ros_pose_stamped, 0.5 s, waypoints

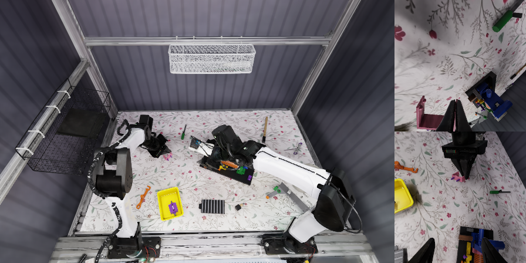R 299 35 195, 38 61 -69, 93 -29 24, 60. L 401 192 81, 17 -53 -83, 59 -62 52, 4. Camera -123 62 872, 63 -1 -78, -2 -100 0
right_pose: {position: {x: 0.2991, y: 0.0351, z: 0.1953}, orientation: {x: -0.714, y: -0.581, z: -0.369, w: 0.129}}
right_gripper: {position: 0.0599}
left_pose: {position: {x: 0.4011, y: 0.1922, z: 0.0807}, orientation: {x: 0.900, y: 0.322, z: -0.011, w: 0.293}}
left_gripper: {position: 0.0042}

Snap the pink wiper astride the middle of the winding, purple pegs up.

right_pose: {position: {x: 0.2991, y: 0.0351, z: 0.1952}, orientation: {x: -0.714, y: -0.582, z: -0.368, w: 0.130}}
right_gripper: {position: 0.0598}
left_pose: {position: {x: 0.3661, y: 0.1169, z: 0.1260}, orientation: {x: 0.797, y: 0.418, z: -0.219, w: 0.378}}
left_gripper: {position: 0.0000}
